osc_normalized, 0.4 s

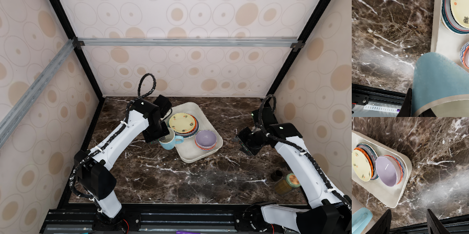R 271 -222 201, 34 29 -90, -63 -64 -44, 50. L 286 127 206, 13 -9 -99, 38 -91 14, 8. Camera -125 52 874, 63 0 -77, 1 -100 0

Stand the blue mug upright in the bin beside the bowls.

[0.000, 0.002, 0.004, 0.001, -0.002, 0.002, -0.08, 0.191, -0.282, -0.038, 0.038, -0.044, -0.411, 1.00]
